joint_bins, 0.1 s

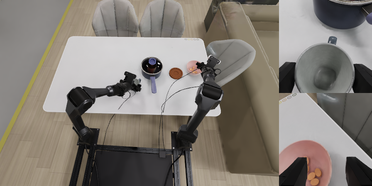R joints -21 110 -69 -48 0 64, 488 -486 120, 74 -30 -60, -51 -84 -21, 45. L joints -43 103 -55 80 13 -93, 355 19 82, 64 -31 -71, -43 -90 0, 69. Camera -193 -46 955, 48 3 -88, 4 -100 -1

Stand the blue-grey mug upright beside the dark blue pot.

128 128 128 128 128 128 142 128 128 128 129 127 128 255
